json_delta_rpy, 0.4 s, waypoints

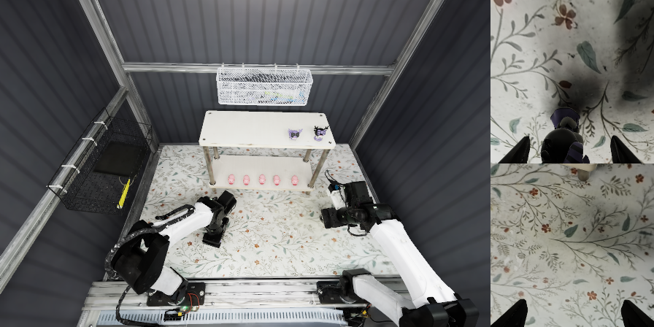R 232 -273 142, 41 9 -91, 21 -98 0, 82. L 195 169 41, 1 0 -100, 96 -28 1, 70. Camera -118 70 885, 64 -1 -77, -1 -100 1

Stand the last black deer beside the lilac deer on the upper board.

{"right": {"position": {"x": 0.3, "y": 0.0, "z": 0.5}, "rotation": {"roll": 0.0, "pitch": -0.1, "yaw": 0.0}}, "left": {"position": {"x": -4.5, "y": 2.1, "z": -6.0}, "rotation": {"roll": 0.2, "pitch": 0.5, "yaw": -0.5}, "grip": 0.52}}
